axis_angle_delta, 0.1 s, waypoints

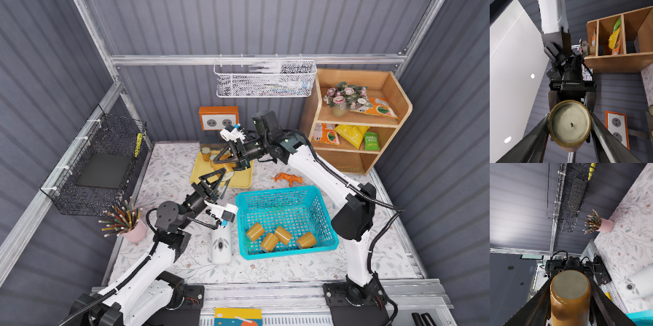R 304 138 352, -30 93 -21, 27 -13 -95, 49. L 267 119 344, 62 -72 31, 28 -16 -95, 52. Camera -123 60 873, 63 0 -77, -2 -100 -1

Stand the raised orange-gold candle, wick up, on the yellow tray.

right position: -0.1 -0.1 0.1; rotation: 0.74 0.67 0.00 0.5; gripper: 7.2
left position: 0.1 0.0 -0.4; rotation: 0.21 0.92 -0.34 1.2; gripper: 1.0
